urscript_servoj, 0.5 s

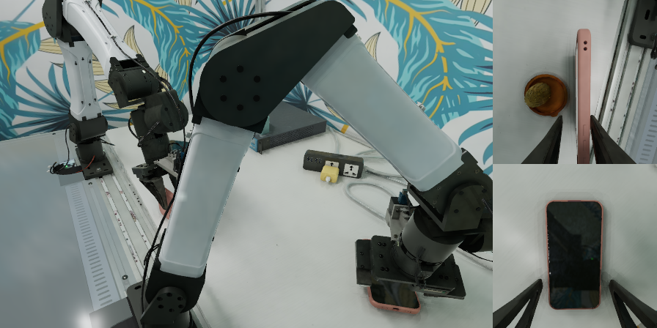R joints -31 107 68 -44 -20 -76, 332 -436 23, 25 24 -94, 72 -70 2, 93. L joints -74 100 64 -33 1 4, 101 -68 54, 6 -35 -93, -98 -21 1, 38. Camera -59 -598 432, 48 74 -48, 84 -54 0
servoj([-0.5352, 1.8640, 1.1822, -0.7635, -0.3522, -1.3232]) # right
rq_move(0) # right
servoj([-1.2989, 1.7437, 1.1140, -0.5706, 0.0217, 0.0630]) # left
rq_move(152) # left

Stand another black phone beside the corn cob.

servoj([-0.5311, 1.8886, 1.1847, -0.7597, -0.3523, -1.3279]) # right
rq_move(1) # right
servoj([-1.2992, 1.7407, 1.1191, -0.5706, 0.0217, 0.0630]) # left
